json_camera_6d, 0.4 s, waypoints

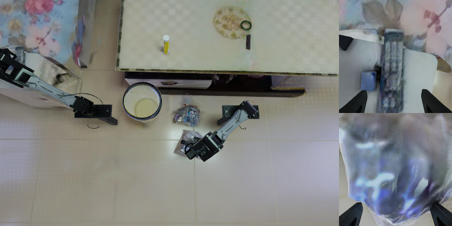R 191 258 1312, 1 21 98, 33 -93 19, 92. L -898 -310 966, -7 -28 96, 99 -16 2, 75. Camera 1409, 0 -21 -98
{"right": {"position": [0.191, 0.258, 1.312], "rotation": [-0.945, -0.316, 0.080, 0.326, -0.925, 0.195], "gripper": 0.092}, "left": {"position": [-0.898, -0.310, 0.966], "rotation": [-0.152, -0.945, -0.291, 0.986, -0.164, 0.019], "gripper": 0.075}}

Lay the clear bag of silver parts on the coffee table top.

{"right": {"position": [0.133, 0.255, 1.315], "rotation": [-0.946, -0.315, 0.075, 0.324, -0.927, 0.191], "gripper": 0.092}, "left": {"position": [-0.898, -0.310, 0.966], "rotation": [-0.151, -0.944, -0.293, 0.986, -0.163, 0.018], "gripper": 0.075}}
